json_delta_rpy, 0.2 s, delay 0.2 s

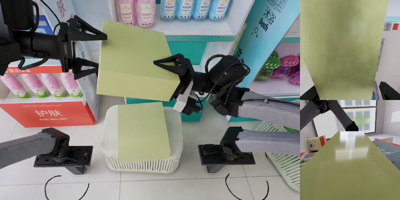R 88 -23 379, -7 96 28, 10 -27 96, 69. L 121 113 425, 11 -96 -24, 5 -24 97, 92. Camera -245 -2 724, 59 -2 -81, -2 -100 2

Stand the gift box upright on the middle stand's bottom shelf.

{"right": {"position": {"x": 0.4, "y": -10.9, "z": -24.2}, "rotation": {"roll": -2.5, "pitch": 6.9, "yaw": 4.2}, "grip": 0.31}, "left": {"position": {"x": 6.8, "y": -3.3, "z": -7.1}, "rotation": {"roll": 2.4, "pitch": -12.6, "yaw": -2.3}}}
